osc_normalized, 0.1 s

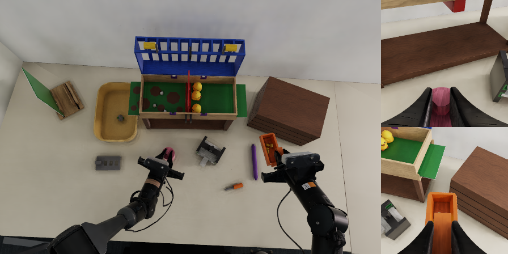R 334 -278 297, 74 19 -64, 25 -97 0, 16. L 354 55 102, 85 -25 -46, -29 -96 -1, 15. Camera 195 -3 1002, 28 -2 -96, 5 -100 3

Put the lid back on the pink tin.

[0.000, 0.000, 0.000, 0.000, 0.000, 0.000, 1.00, 0.003, 0.002, -0.003, 0.000, 0.000, 0.000, 0.79]
